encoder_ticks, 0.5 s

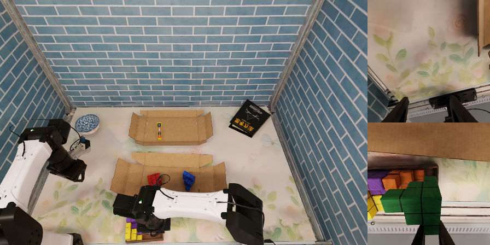R joints 77 106 85 -70 1 75, 77 25 95, 1 -1 -100, 4 -100 1, 17. L joints 5 82 77 -85 0 24, 232 326 169, 0 0 -100, -33 -94 0, 54. Camera -119 -62 895, 64 -1 -77, -1 -100 0
2929,3251,3010,1256,2062,2897,17,2104,2983,2923,1083,2046,2325,54

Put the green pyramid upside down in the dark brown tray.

2929,3259,2995,1271,2064,2892,11,2104,2983,2923,1083,2046,2325,55
